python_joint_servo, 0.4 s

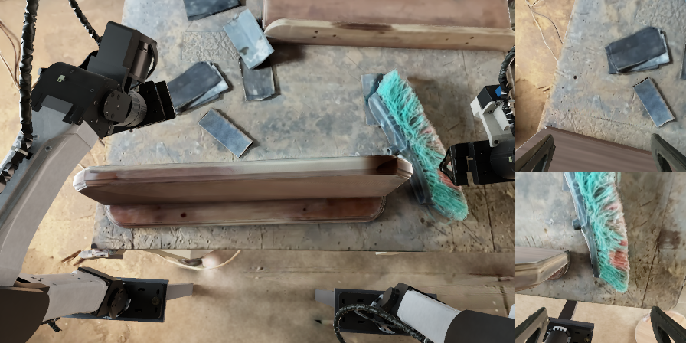R joints -23 82 84 -81 -7 -32, 259 -369 207, 23 5 -97, 17 -99 -1, 93. L joints -18 88 84 -67 -13 -35, 333 215 196, 37 13 -92, 34 -94 1, 89. Camera 52 -12 808, 28 1 -96, 5 -100 0
right.servo_j([-0.406, 1.436, 1.459, -1.405, -0.131, -0.564])
right.gripper.move(0.093)
left.servo_j([-0.307, 1.533, 1.465, -1.169, -0.235, -0.618])
left.gripper.move(0.089)

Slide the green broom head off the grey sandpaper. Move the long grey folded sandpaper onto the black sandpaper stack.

right.servo_j([-0.436, 1.486, 1.369, -1.340, -0.095, -0.697])
left.servo_j([-0.408, 1.697, 1.493, -1.137, -0.320, -0.916])
left.gripper.move(0.088)
